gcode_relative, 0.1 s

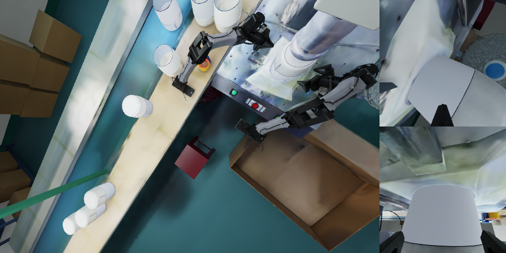R 416 -350 108, 21 61 -76, -96 28 -4, 92. L 488 -86 98, 24 -88 -42, 45 -28 85, 0. Camera -38 -136 982, -19 21 -96, 54 -79 -28

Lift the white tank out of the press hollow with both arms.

T1 G91 G1 X-0.3 Y0.1 Z-0.1 A-0.1 B0.2 C0.1 S92.0
T2 G91 G1 X0.0 Y0.0 Z0.0 A0.1 B-0.1 C0.2 S0.0
